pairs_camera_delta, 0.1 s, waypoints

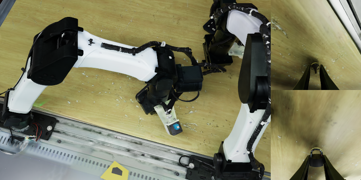R 237 -86 944, -6 40 91, 10 91 -40, 32. L 60 55 894, -1 43 90, -89 40 -20, 20. Camera 854, 0 -44 -90

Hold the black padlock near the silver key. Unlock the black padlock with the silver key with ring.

R: position x=-46 y=-10 z=-49 rotation rx=+13.0 ry=-17.5 rz=-5.1 grip=-32 | L: position x=+0 y=-25 z=-67 rotation rx=+5.3 ry=+22.1 rz=-4.3 grip=-20
